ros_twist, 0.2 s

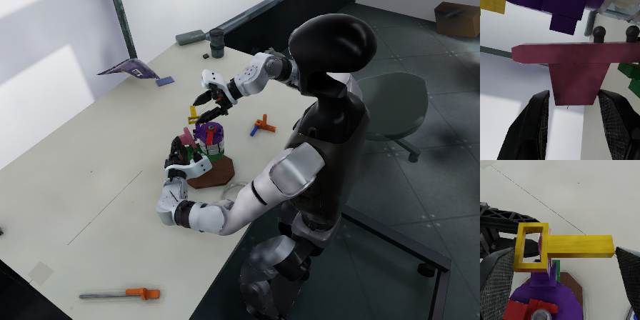R 334 18 242, 63 60 -49, 69 -73 0, 64. L 354 79 162, 57 -82 3, -17 -15 -98, 32. Camera -109 506 825, 34 -54 -77, -84 -53 0

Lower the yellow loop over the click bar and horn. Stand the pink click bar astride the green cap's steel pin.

right_twist: {linear: {x: 0.000, y: 0.000, z: 0.000}, angular: {x: 0.00, y: 0.00, z: 0.00}}
right_gripper: {position: 0.051}
left_twist: {linear: {x: 0.000, y: 0.000, z: 0.000}, angular: {x: 0.00, y: 0.00, z: 0.00}}
left_gripper: {position: 0.020}
